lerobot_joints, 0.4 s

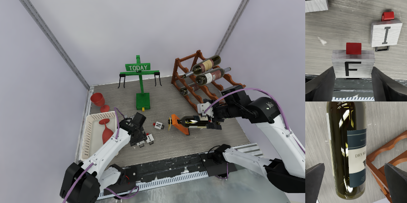R joints 20 61 80 -80 -19 -59, 186 -210 263, 32 47 -82, 95 -18 26, 87. L joints -37 75 51 -55 -4 -49, 170 160 82, 18 -6 -98, 22 -97 10, 49. Camera -27 107 824, 53 -8 -84, -17 -99 -1
{"right_j1.pos": 19.9, "right_j2.pos": 60.8, "right_j3.pos": 80.0, "right_j4.pos": -79.8, "right_j5.pos": -19.0, "right_j6.pos": -58.6, "right_grip.pos": 99, "left_j1.pos": -37.0, "left_j2.pos": 75.4, "left_j3.pos": 51.1, "left_j4.pos": -55.1, "left_j5.pos": -3.9, "left_j6.pos": -49.4, "left_grip.pos": 56}

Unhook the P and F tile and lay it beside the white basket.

{"right_j1.pos": 19.9, "right_j2.pos": 60.8, "right_j3.pos": 80.0, "right_j4.pos": -79.8, "right_j5.pos": -19.0, "right_j6.pos": -58.6, "right_grip.pos": 100, "left_j1.pos": -37.0, "left_j2.pos": 78.8, "left_j3.pos": 43.8, "left_j4.pos": -54.8, "left_j5.pos": -0.7, "left_j6.pos": -52.0, "left_grip.pos": 48}
